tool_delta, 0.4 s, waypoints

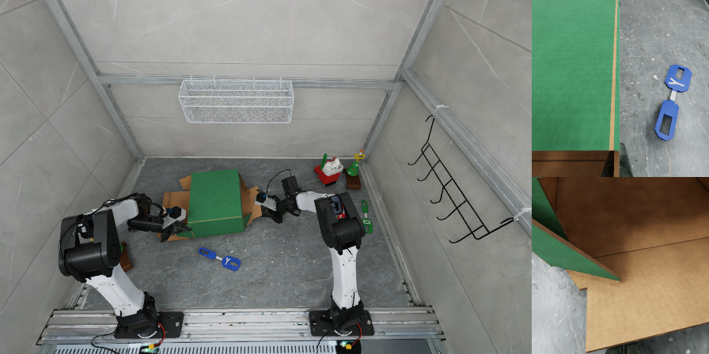R 0 856 518, -77 63 6, 8 1 100, 0. L -271 791 414, 85 51 12, 13 1 -99, 2. Camera 876, 2 76 65, 100 -2 0

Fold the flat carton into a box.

R527489505501487498500 L493502505499496501498
